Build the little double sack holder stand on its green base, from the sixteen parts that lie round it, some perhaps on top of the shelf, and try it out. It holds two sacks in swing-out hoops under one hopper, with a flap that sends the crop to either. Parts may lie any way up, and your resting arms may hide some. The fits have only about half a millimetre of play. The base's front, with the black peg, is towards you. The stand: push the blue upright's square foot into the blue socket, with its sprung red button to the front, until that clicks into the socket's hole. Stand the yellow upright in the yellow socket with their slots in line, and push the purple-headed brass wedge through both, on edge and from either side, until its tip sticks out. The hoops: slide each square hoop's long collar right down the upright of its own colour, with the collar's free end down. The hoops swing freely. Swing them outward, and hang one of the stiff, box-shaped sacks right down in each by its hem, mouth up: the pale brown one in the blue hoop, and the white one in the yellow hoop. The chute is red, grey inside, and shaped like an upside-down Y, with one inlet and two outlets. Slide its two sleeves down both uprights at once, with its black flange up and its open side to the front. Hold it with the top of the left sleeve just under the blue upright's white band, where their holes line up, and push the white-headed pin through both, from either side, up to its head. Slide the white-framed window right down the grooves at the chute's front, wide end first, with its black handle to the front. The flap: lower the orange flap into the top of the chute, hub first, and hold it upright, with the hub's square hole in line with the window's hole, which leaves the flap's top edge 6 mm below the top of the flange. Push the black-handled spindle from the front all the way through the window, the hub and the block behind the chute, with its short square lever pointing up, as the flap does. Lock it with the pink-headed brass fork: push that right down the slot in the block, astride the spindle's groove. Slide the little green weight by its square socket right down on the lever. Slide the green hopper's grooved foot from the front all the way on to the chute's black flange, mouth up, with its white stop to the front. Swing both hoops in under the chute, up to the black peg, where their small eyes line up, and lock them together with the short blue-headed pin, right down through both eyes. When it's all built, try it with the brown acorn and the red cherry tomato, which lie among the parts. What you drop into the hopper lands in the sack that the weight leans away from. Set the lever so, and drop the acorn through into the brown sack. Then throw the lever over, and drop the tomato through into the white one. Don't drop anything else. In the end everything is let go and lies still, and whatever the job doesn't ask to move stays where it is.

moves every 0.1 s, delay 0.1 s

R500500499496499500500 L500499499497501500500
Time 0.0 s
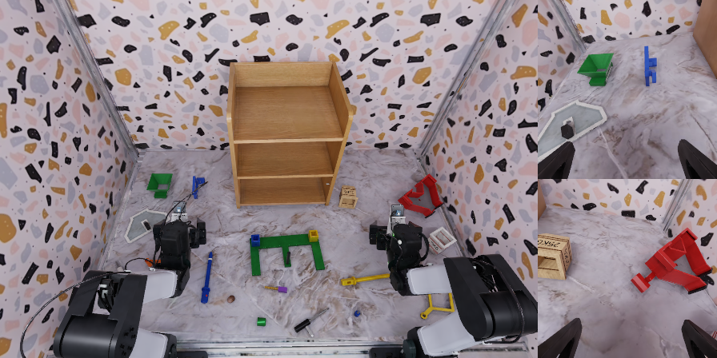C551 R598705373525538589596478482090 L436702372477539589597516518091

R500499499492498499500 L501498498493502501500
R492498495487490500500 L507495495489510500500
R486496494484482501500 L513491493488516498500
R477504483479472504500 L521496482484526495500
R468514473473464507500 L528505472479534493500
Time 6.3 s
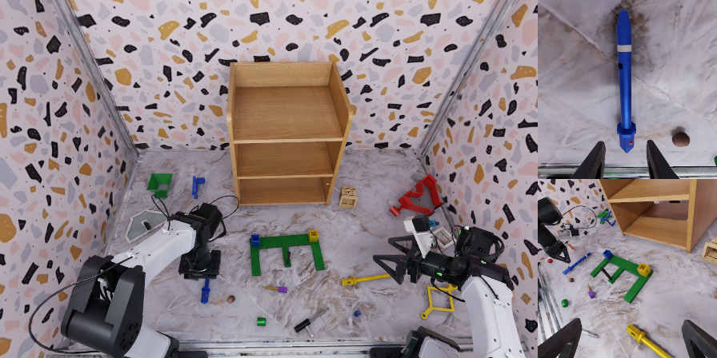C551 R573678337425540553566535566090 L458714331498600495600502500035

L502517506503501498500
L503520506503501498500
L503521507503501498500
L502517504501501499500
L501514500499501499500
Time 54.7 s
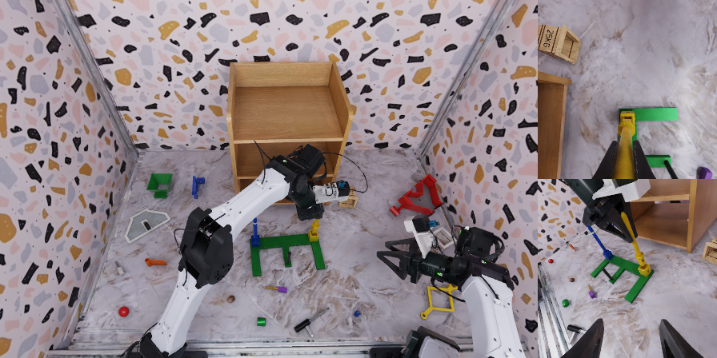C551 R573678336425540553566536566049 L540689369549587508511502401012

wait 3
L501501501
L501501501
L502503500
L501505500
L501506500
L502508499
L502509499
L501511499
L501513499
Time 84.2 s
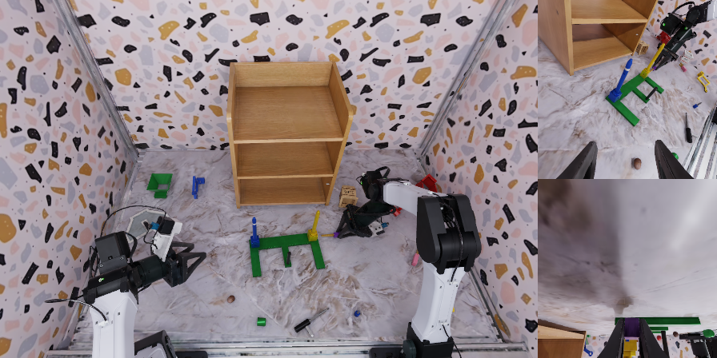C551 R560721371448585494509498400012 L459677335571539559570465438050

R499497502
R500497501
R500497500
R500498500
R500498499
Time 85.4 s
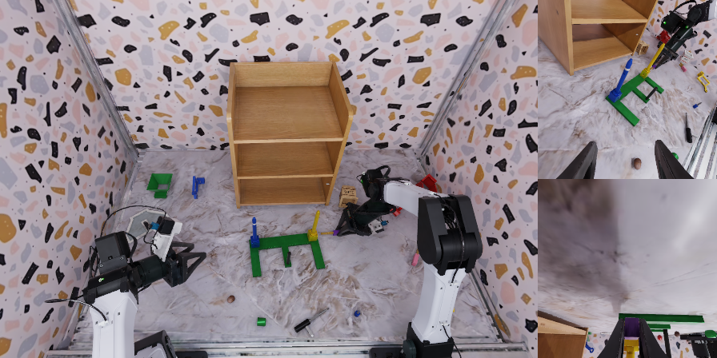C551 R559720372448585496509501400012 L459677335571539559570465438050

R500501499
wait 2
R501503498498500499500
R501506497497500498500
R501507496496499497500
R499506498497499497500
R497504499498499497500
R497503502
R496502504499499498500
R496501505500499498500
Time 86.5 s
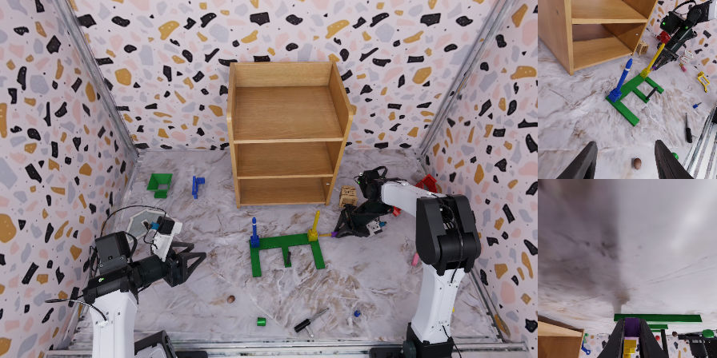C551 R558720370448585494510499401012 L459677335571539559570465438050

R498502505
R500504503
R502504503
R503504503
R503505503
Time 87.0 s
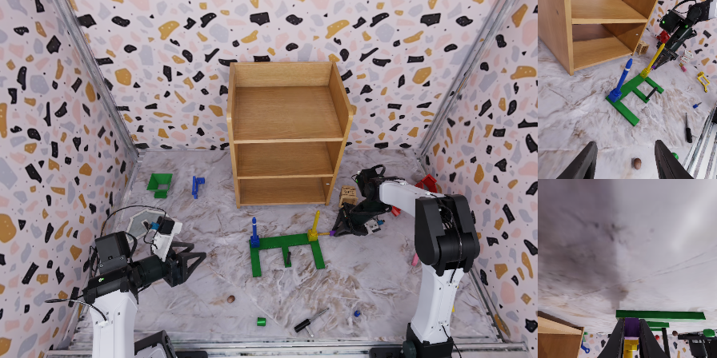C551 R556719371448586495511500401012 L459677335571539559570465438050

R502505502
R501506500
R500505499
R498502499
R496500500
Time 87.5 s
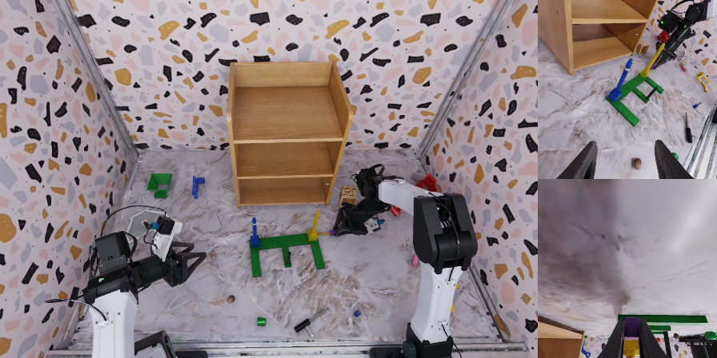C551 R557720372450586494511499401012 L459677335571539559570465438050

R494499499
R493499499
R493498500501500501500
R492498500501500502500
R490497500
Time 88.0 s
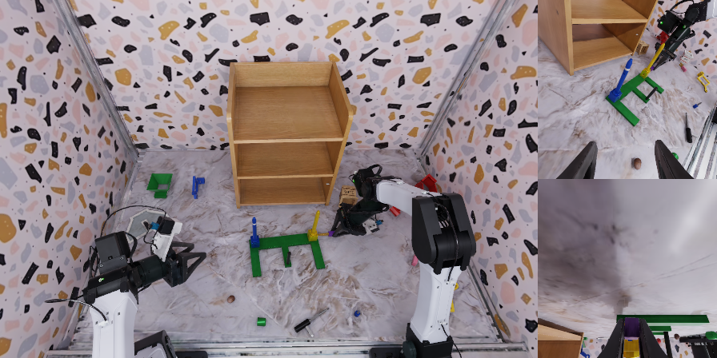C551 R556721371451587493511498401012 L459677335571539559570465438050

R488497499
R487497499
R487497499
R489497500
R489497500
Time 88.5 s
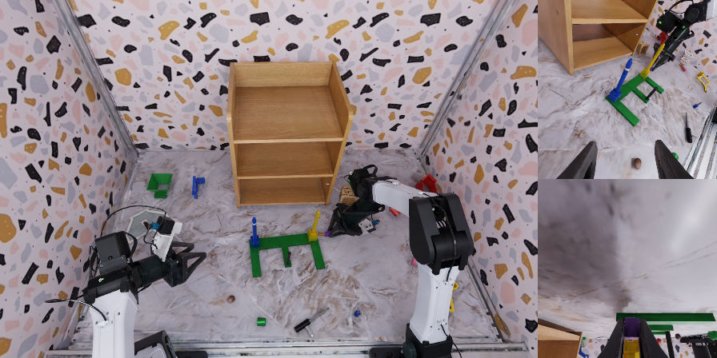C551 R552721371451587493511498401012 L459677335571539559570465438050

R489497500
R490497500
R488497500
R487497500
R487497500
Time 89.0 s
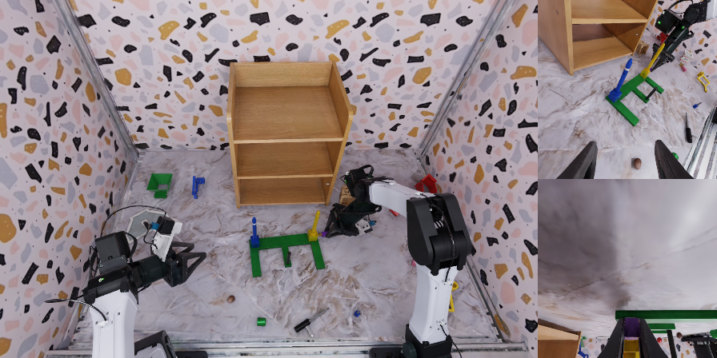C551 R550721371450586493511498401012 L459677335571539559570465438050

R489498499
R491499499502499501500
R500500500500500500500
R500500500
hold
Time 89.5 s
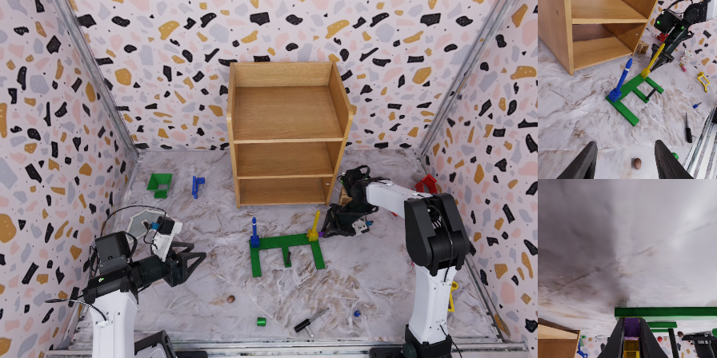C551 R547720370450586493511498401012 L459677335571539559570465438050

hold
R500500500500500500523
R500500500500500500523
R500500500500500500514
hold
hold
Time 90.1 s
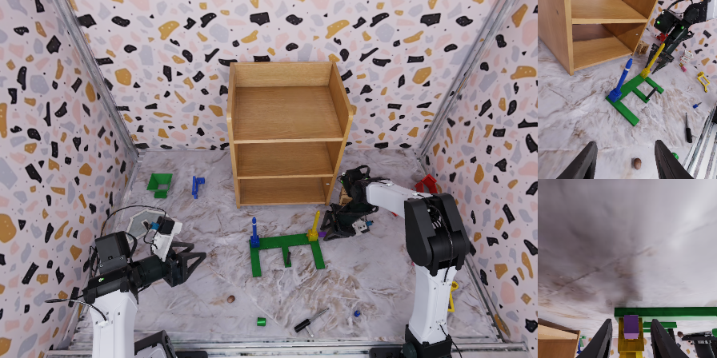C551 R548720370450586493511498401034 L459677335571539559570465438050

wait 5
R503494500
R506488500500499500500
R510483500
R513479500501498499500
R513482500506494498500
R510484500511490498500
R507485503518484498500
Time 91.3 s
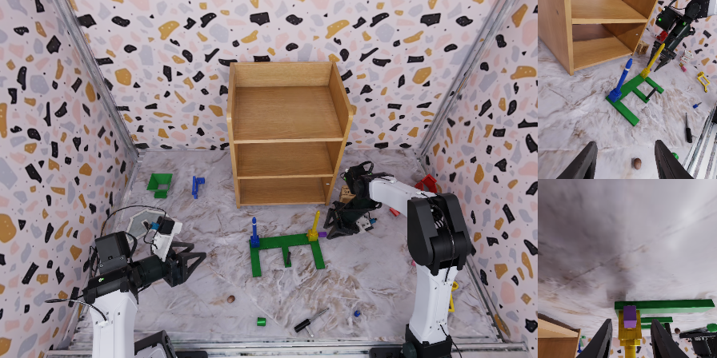C551 R550718370451587491512497401034 L459677335571539559570465438050

R507486506523481497500
R506490506527477496500
R506493507529475495500
R504494508531472493500
R503493509532471493500
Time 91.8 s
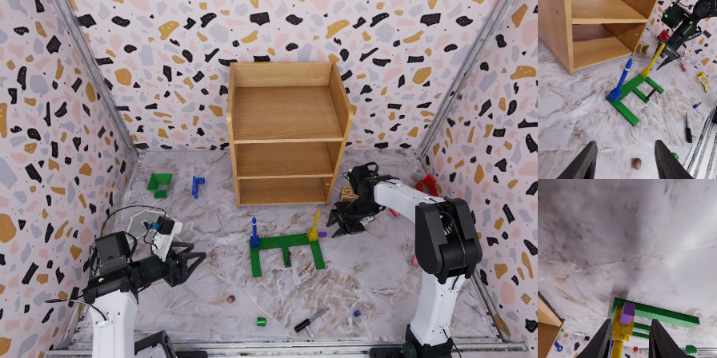C551 R553716371456590500534517407034 L459677335571539559570465438050

R502492509532471492500
R503491508531472492500
R501496507527475493500
R499501506523479494500
R495504508518485496466
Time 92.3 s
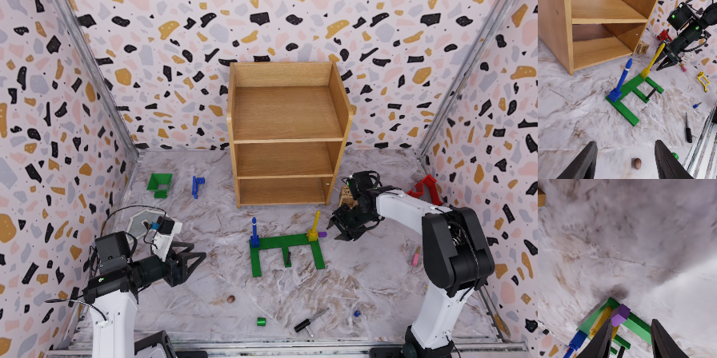C551 R553717370461591512561536430034 L459677335571539559570465438050

R493504510515491498466
R493502510511494500485
R495503507507496500500
R498502505505497500500
R499502503503497500500
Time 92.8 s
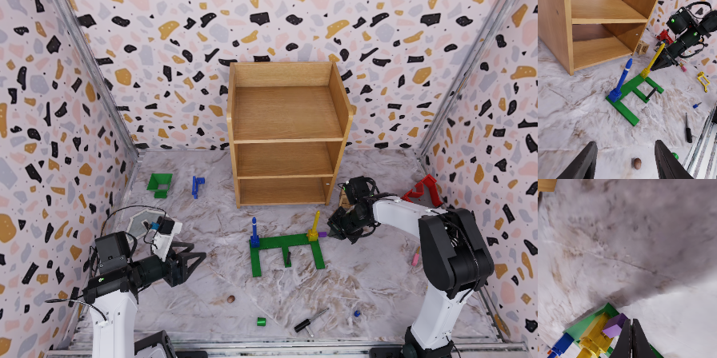C551 R551719370462591517568540438000 L459677335571539559570465438050

R499502502503497500500
R499502502503498500500
R499502502503498500500
R499502502503498500500
R499502501503498500500
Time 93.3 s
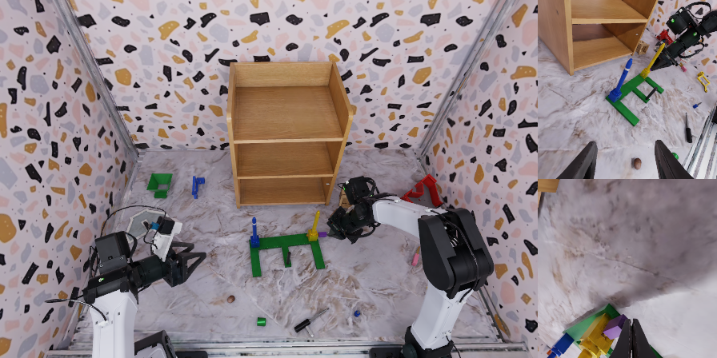C551 R551719371462591518568540439000 L459677335571539559570465438050

hold
hold
R499498501
R500498501
hold
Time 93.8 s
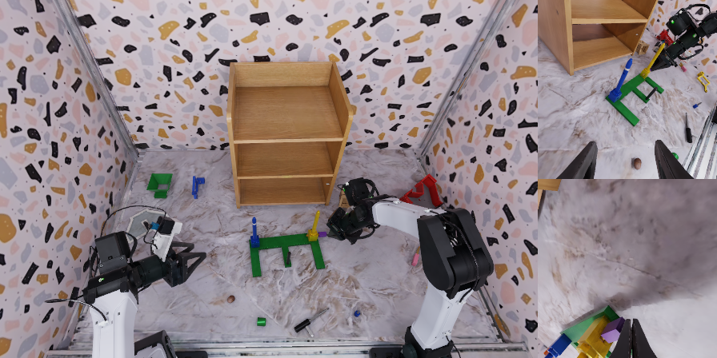C551 R551720371462590519569542441000 L459677335571539559570465438050

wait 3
R498495504
R496492508502501500500
R495492508
R493493508
R490493505501500503500
R487492503500500505500
